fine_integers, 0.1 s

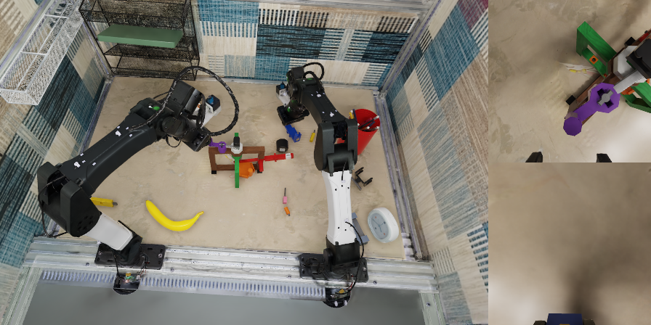R 519 -170 41, 21 11 -97, 45 -89 -1, 22. L 306 105 213, 38 -31 -87, -63 -77 0, 33. Camera -184 -28 946, 49 1 -87, 6 -100 2
51898,-16960,4089,-29755,-6997,-3600,2182,30643,10495,21335,27203,-9693,7079,3336

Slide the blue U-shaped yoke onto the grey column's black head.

52946,-17560,9098,-29674,-5920,-4207,0,30641,10499,21334,27193,-9704,7050,3410
